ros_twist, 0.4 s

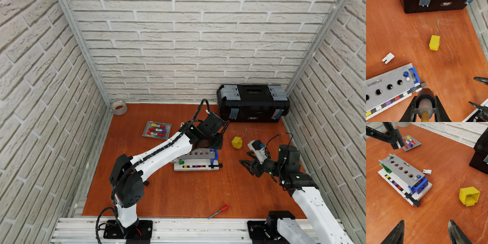R 255 -203 174, 61 59 -52, 69 -73 -2, 55. L 312 -70 218, 41 -47 -78, -35 -87 34, 21. Camera -118 80 895, 62 0 -78, 0 -100 1

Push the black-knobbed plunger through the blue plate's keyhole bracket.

right_twist: {linear: {x: 0.012, y: 0.084, z: 0.031}, angular: {x: 0.18, y: -0.35, z: 0.31}}
right_gripper: {position: 0.054}
left_twist: {linear: {x: -0.008, y: 0.091, z: 0.045}, angular: {x: -0.51, y: 0.00, z: -0.09}}
left_gripper: {position: 0.000}
